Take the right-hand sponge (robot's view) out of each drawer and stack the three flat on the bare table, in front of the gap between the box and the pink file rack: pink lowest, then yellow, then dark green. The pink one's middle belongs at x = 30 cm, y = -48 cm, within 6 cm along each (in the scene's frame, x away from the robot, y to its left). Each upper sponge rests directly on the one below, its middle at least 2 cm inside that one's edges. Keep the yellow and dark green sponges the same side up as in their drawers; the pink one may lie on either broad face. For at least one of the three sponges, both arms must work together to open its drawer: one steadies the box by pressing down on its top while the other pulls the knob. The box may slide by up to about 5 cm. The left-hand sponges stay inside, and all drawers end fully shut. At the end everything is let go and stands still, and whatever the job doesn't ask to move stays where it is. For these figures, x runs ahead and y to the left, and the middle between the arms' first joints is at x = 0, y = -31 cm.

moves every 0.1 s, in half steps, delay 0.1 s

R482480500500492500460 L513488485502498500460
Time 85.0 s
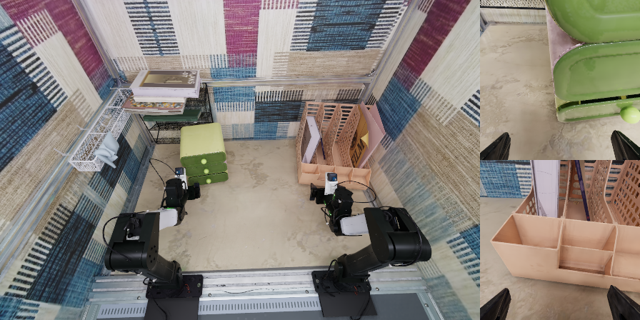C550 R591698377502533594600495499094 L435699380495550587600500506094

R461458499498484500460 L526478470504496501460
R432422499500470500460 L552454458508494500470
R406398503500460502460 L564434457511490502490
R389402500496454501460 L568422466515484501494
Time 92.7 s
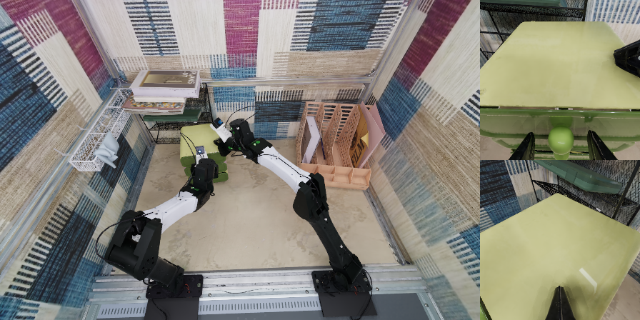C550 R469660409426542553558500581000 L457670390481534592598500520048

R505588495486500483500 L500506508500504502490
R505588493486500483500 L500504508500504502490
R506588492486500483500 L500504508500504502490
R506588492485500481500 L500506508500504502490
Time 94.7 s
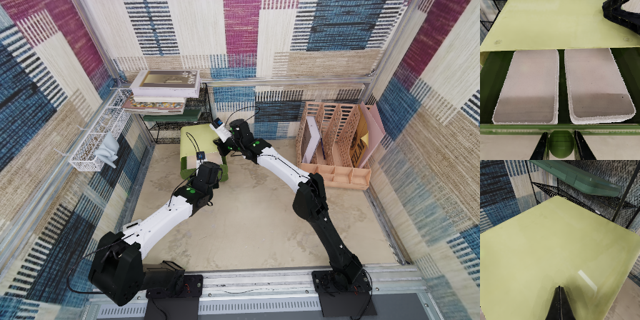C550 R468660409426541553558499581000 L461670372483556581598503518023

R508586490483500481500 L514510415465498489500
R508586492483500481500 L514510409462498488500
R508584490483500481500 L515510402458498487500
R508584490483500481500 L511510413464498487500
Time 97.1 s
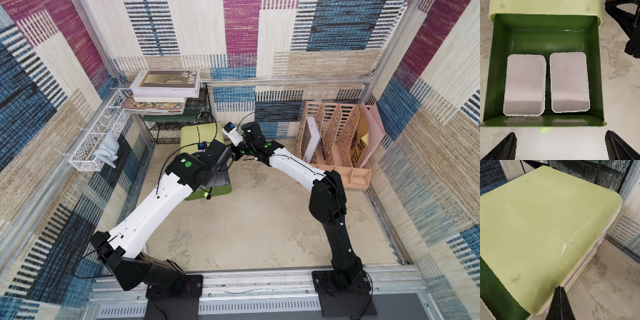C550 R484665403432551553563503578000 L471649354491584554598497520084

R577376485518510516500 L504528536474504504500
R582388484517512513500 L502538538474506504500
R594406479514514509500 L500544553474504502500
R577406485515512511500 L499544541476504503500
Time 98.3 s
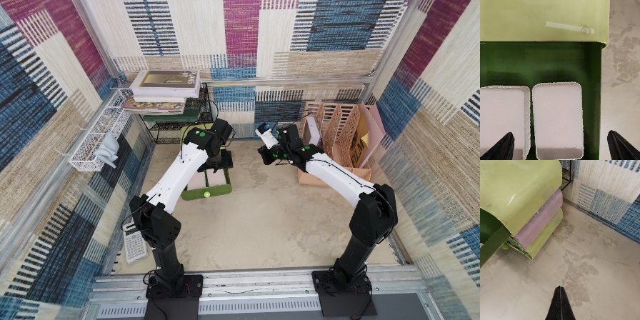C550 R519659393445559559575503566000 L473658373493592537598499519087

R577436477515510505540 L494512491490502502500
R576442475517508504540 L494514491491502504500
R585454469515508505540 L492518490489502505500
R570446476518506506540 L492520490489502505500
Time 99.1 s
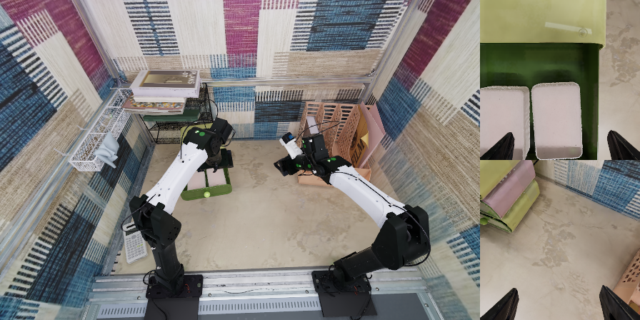C550 R543664383455564562582502557079 L473658373494592538598499519087

R549446483529500512500 L492518492491500504500
R549450481532498513500 L492518492491500504500
R559464472529498512500 L492518492491500504500
R547454483529498512500 L492518492491500504500
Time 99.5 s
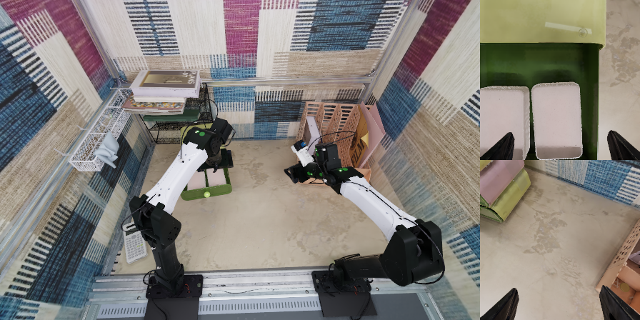C550 R554669378457564564584503553079 L473658373494592538598499519087

R544454486531498509500 L492518492491500504500
R546458484531498509500 L494514491492500502500
R556470475531498509500 L496510493494502501500
R546462484530498508500 L499506494
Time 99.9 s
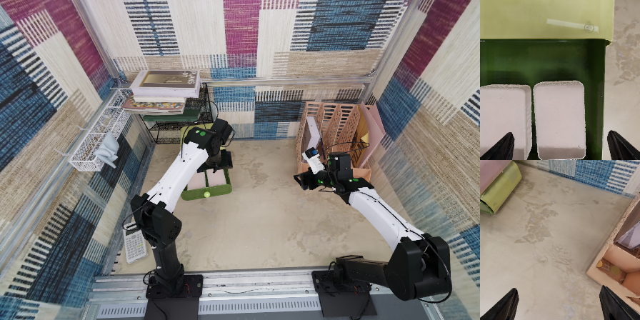C550 R564674373458562566586504550079 L472659372493593535598500519087

R542462485532496507500 L499506496
R544464484532496507500 L499506496
R556474477532496505500 L499504496
R544466484530496504500 L499504496
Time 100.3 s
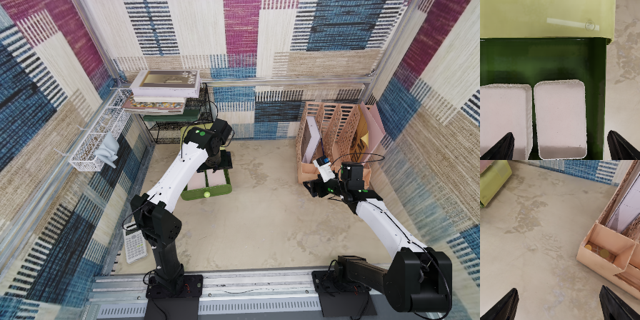C550 R574679369460560569588505546079 L472659372493593535598501518087

R540466485531494503500 L499504496
R540468485531492503500 L499504496
R545474482531494501500 L500504498
R542472485531494499500 L502504498
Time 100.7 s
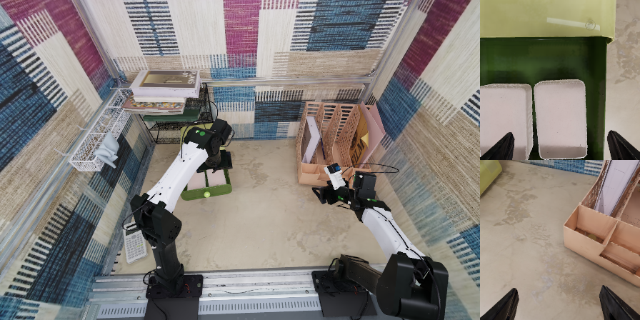C550 R584683364462558572590507543079 L472659372493594535598501518087

R519460494530490497500 L502504498
R514456497530490497500 L502504498
R512456499528490498500 L502504498
R516462496526492498500 L502504498
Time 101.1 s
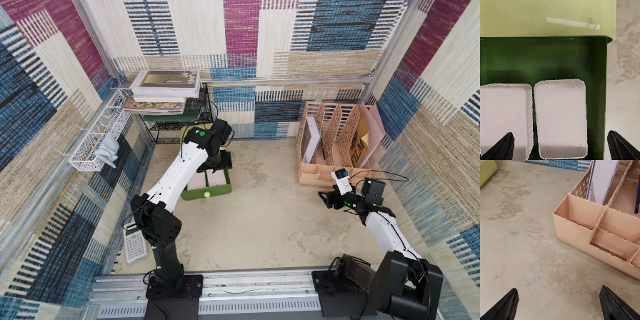C550 R589686361462556573590507542079 L472659372493594535598501518087

R514462497526492496500 L502504498
R510464500526492496500 L502504498
R510464500524494497500 L500504498
R510464500524494497500 L500504498
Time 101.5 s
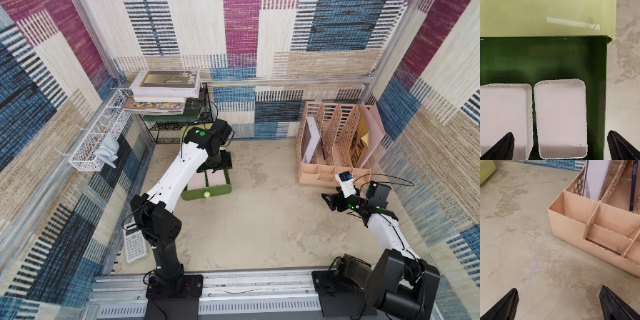C550 R592687360462555574591507542079 L472660372493594534598501518087

R511464502524494497500
R509464502523494495500
R503462505521492495500
R499460506521492495500
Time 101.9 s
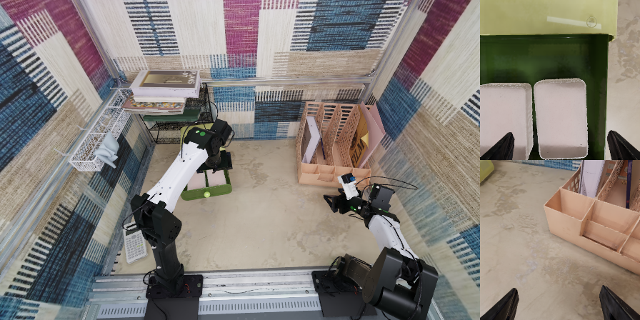C550 R594688359462554575591506541079 L472660372493594534598501518087

R498460509520494496500
R500460508520494496500
R500460508520494496500
R500460508520494496500
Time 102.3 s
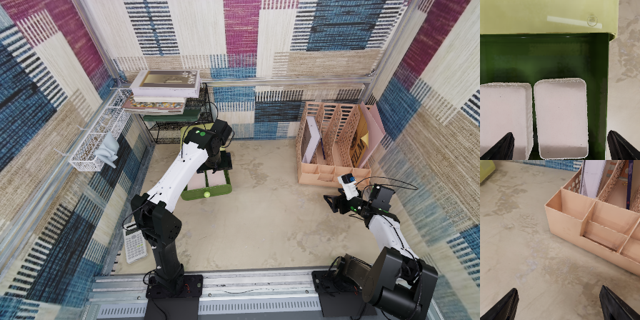C550 R594688359461554575590506542079 L472660371493594534598501518087

R500460508520496498500
R500460508520496498500
R500460508520496498500
R500462508520496498500
R500460508520496498500
R499462506518496498500
R499460506518496498500
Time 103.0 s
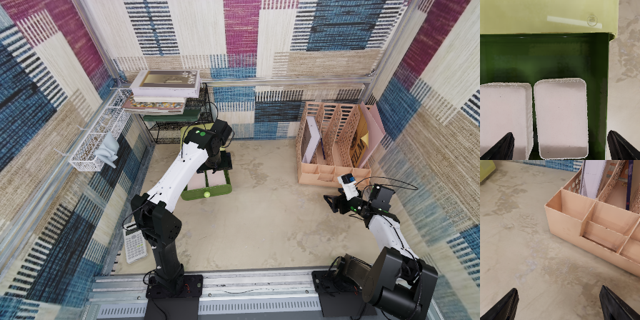C550 R594688359462554575590505543079 L472660372493594534598501518087

R500460508518496498500
R500460508518496498500
R499460506518496498500
R500460508520496498500
R500460508518496498500
R500460508518496498500
R499460506518496498500
R499460506518496498500
R500460508518496498500
R499460506518496498500
R499460506518496498500
R500460508518496498500
R500460508518496498500 L502520498501494494495
R499460506518496498500 L503542497499490488495
R500460508518496498500 L503552497501490485494
R500460508518496498500 L507540505507490484500
R499460506518496498500 L509526512511492487500
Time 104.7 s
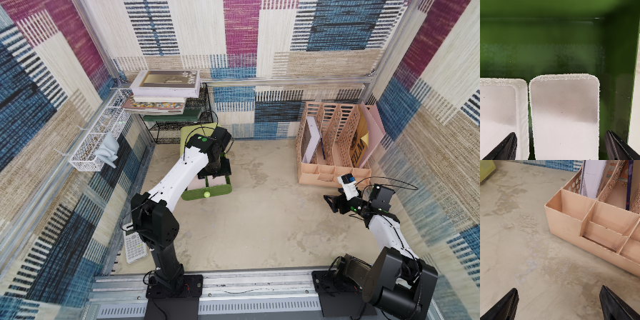C550 R594688359462554575590505543079 L471670370494596529598501520081

R499460506518496498500 L511520514512494489500
R500460508518496498500 L507520513510494492500
R499460506518496498500 L504524509508494492500
R499460506518496498500 L502516510509496494500
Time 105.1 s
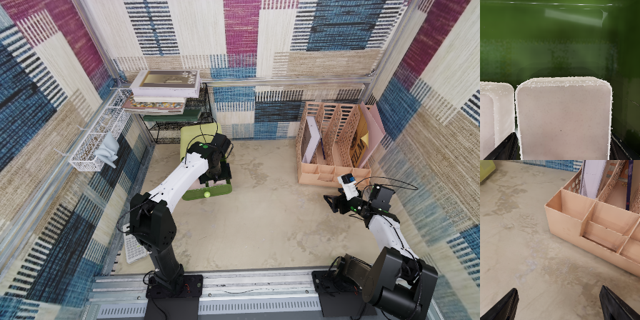C550 R594688359462554575590505543079 L471676370496595530598498522080

R499460506518496498500 L504510509507496494500
R500460508518496498500 L506504509505496495495
R500460508518496498500 L505506505503496495495
R500462508518496498500 L505506503501498496494
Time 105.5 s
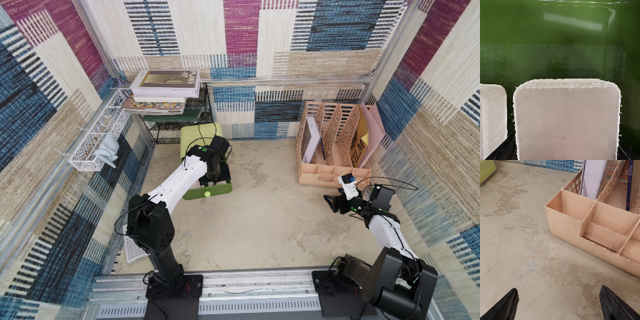C550 R594688359461553575590505543079 L471678371496594533597496522077

R500464508518496496500 L504506501502498498494
R502464508518496496500 L506506501499498496494
R502466508516498496500 L508506500499498496494
R502466508516498496500 L508506498499498496494
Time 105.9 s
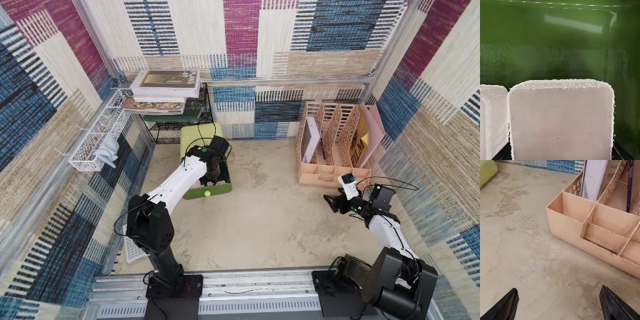C550 R594687359461552575590505543079 L471678371496594534597496523069

R502466508516498496500 L508506498499498496494
R502466508516496496500 L508506498499498496494
R502466508516496496500 L508506498497498497494
R502466508516498496500 L508504498497498497494
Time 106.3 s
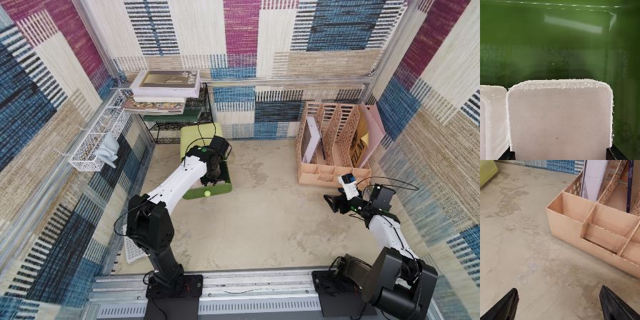C550 R594687359460552576590506543079 L470678371496594534597496523061

R502466508515498495500 L508504498497498497494
R502468508515498495500 L508504498497498497495
R502468508515498495500 L508504498497498497495
R502468508515498495500 L507478503502498498507
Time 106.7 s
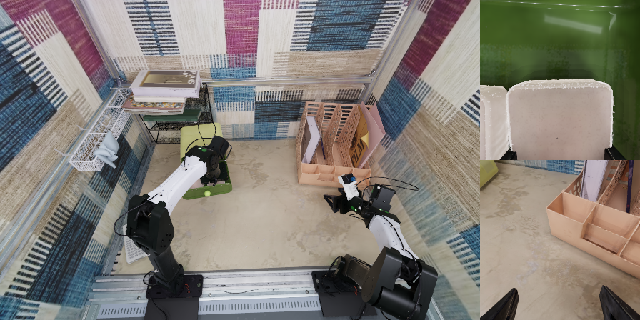C550 R594687359460552576590506543079 L471678371496594534597496523060

R502468508515498495500 L508450506508498498500
R502468508515498495500 L504416509510498500500
R502468508515498495500 L500392508513498503500
R504466507515498495500 L503386503512498506500
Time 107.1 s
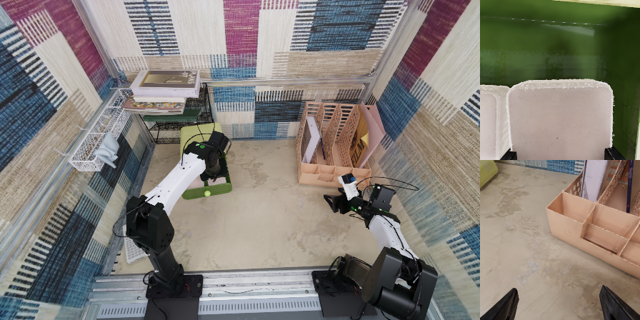C550 R594687359460552576590505543079 L472670373499593538597492523060

R501472506514498497500 L505394495508498510500
R501480504510498498500 L521414491514496515500
R501486504508498498500 L532430489520494518500
R501488504506498499500 L551458480516502517500
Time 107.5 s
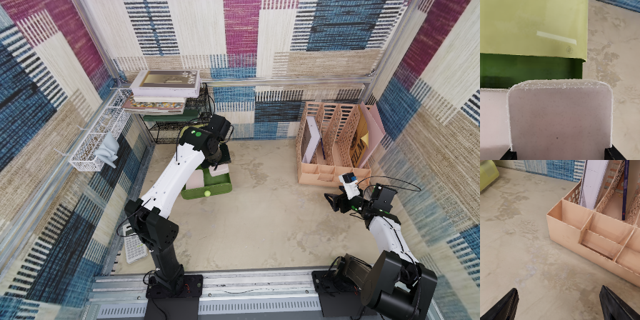C550 R594685360461549578590502544079 L478650374499588548597489521060

R500488502 L562476482514510515500
R500488502 L560486486511512514500
R500488502 L564494486509516512500
R500490502 L571492486510518510500
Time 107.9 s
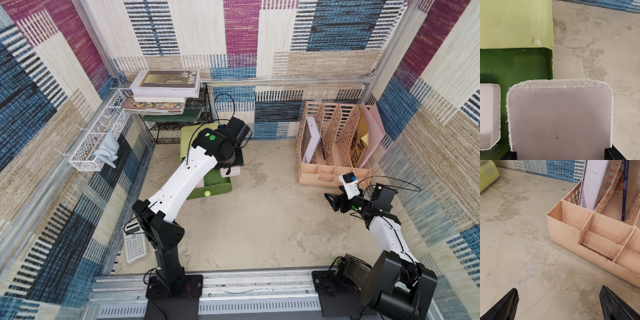C550 R594684360461549578590502544079 L490648370500586552599493511060

R500488502 L575492485512520508500
R500488502 L554492492510514508500
R500488502 L554498494512514508500
R500488502 L561504497514518507500
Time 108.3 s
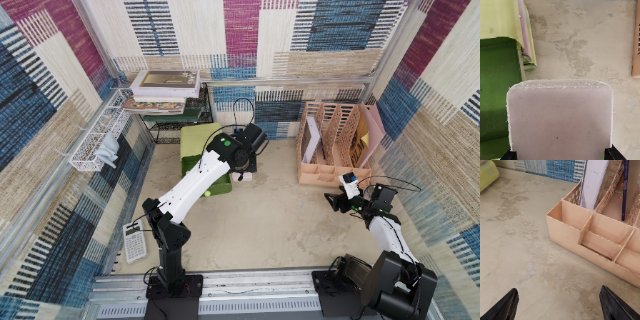C550 R594684360461549578590502544079 L500649366504585552600494502060

R500488502 L575512489514524507500
R500490502 L558512495512520508500
R500492502 L553530498506516509500
R501494504 L551544501502512508500
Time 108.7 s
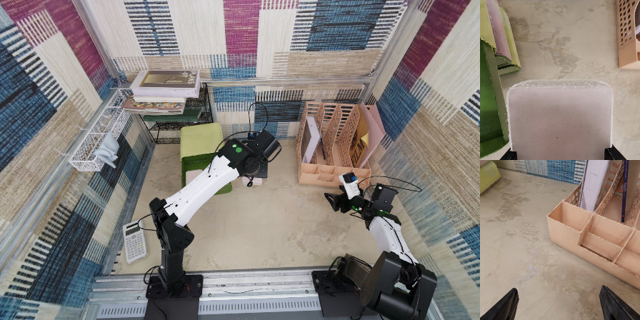C550 R594684360460548578590502544079 L510650363509584554599495491060

R501494504 L562558494500514508500
R500494502 L552548494500512508500
R500496502 L548552495499514506500
R500496502 L544556496498514502500
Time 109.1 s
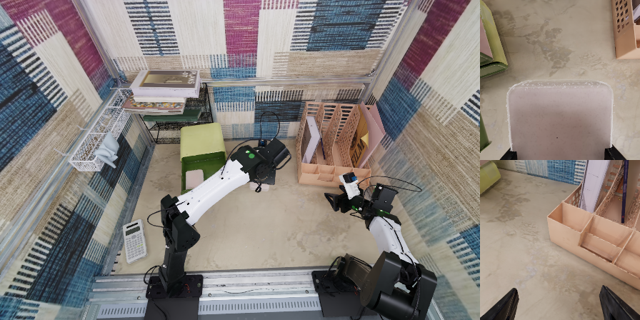C550 R594684360460548578589501545079 L517658361510585551599498485060

R500496502 L552568493497516503500
R500496502 L546554494497514503500
R500496502 L552556493498516502500
R500496502 L552560493496516501500
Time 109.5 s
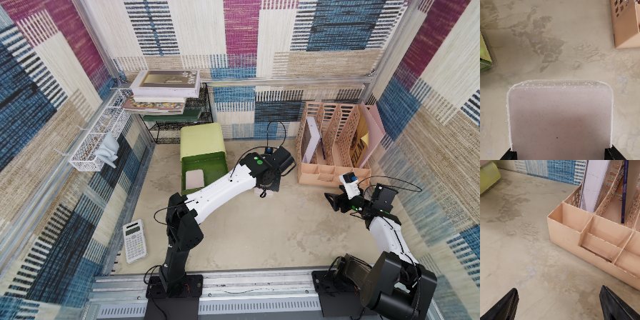C550 R594684360460548578589501545079 L523668360511587547598499480060

R500496502 L555572488495518503500
R500496502 L547558491497514503500
R500496502 L547562489497514503500
R500496502 L549562489496516501500
